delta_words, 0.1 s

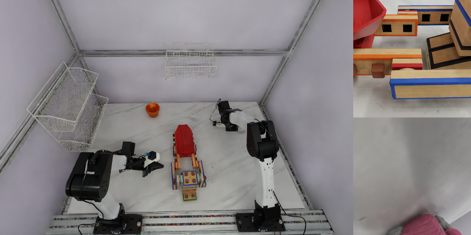R 370 845 655, 54 76 37, 7 -48 87, 43. L -73 813 368, 93 37 7, 8 -1 -100, 0. Camera 878, 0 76 65, 100 0 0

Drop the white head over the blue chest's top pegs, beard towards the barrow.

R left 1 up 1 away 3 ccw 1 open 1 L right 0
